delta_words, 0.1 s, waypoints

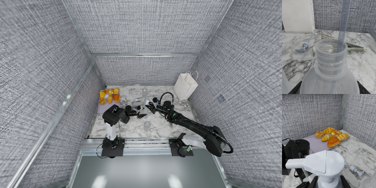R 55 631 383, -86 15 48, 48 -1 87, 29. L 42 790 391, 98 10 18, 19 0 -98, 64. Camera 905, 0 79 62, 100 0 0

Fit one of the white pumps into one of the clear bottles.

R left 1 down 42 away 3 tipaway 2 cw 1 tipleft 3 close 10 L right 0 tipnear 1 close 5
